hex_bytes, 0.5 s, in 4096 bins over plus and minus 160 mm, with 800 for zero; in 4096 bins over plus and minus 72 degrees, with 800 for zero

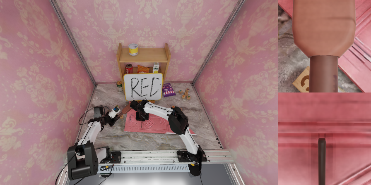R 18 851 363, -1 100 1, 100 1 -7, 4. L -186 795 364, 52 69 49, 67 2 -74, 24. Camera 894, -1 79 62, 100 1 0

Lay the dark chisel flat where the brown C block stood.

7FA80380F8057FA7F8FFF800800800800800800FFF
